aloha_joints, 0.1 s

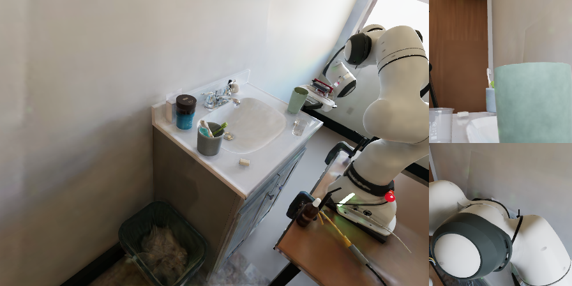R joints -49 60 -20 -85 59 53 -115, 366 -300 48, 26 96 3, 96 -26 -2, 90. Camera 117 742 579, 41 -63 -66, -75 -65 15
[-0.859, 1.053, -0.347, -1.479, 1.033, 0.932, -2.001, 0.99]

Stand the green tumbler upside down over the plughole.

[-0.821, 0.996, -0.353, -1.581, 1.024, 0.997, -2.052, 1.00]
